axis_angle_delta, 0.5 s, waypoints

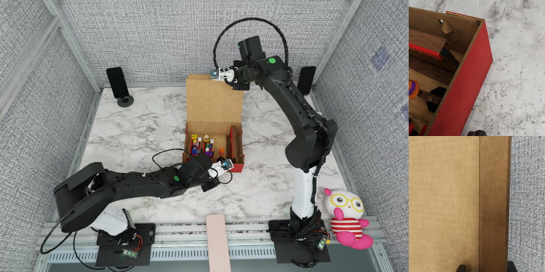R 507 -88 266, 63 30 -72, 76 -3 65, 26. L 198 -32 80, 41 -65 -64, -91 -34 -24, 0. Camera -144 30 856, 55 -1 -84, -2 -100 0

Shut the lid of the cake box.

right position: -1.6 0.1 0.1; rotation: -0.04 -1.00 -0.02 18.7; gripper: 1.4
left position: 0.0 0.0 0.0; rotation: -0.87 -0.50 -0.05 0.1; gripper: 0.0
